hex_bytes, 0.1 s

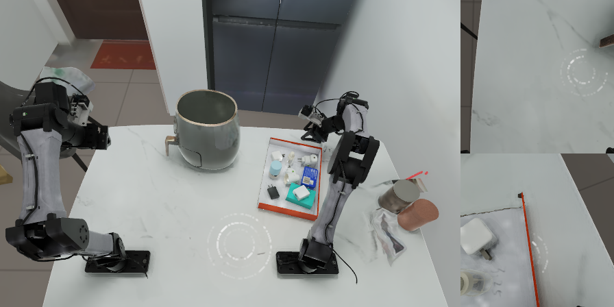R 318 836 668, -59 76 26, 39 -1 92, 47. L -398 645 473, -1 90 43, 100 -1 2, 92. Camera 954, 2 83 56, 100 -2 0

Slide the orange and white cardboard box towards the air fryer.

7E180B82881A80E7CF7F8800800800800800800000
